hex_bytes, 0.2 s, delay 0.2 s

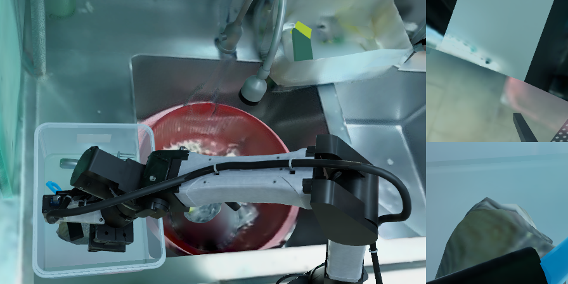R 36 828 249, -32 94 -5, -10 2 99, 68. L -344 554 34, -19 90 39, 87 -3 49, 92. Camera 1175, 26 85 46, 96 -29 0

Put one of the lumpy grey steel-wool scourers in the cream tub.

7FB7F57FF8177ED7F340F800800800800800800000
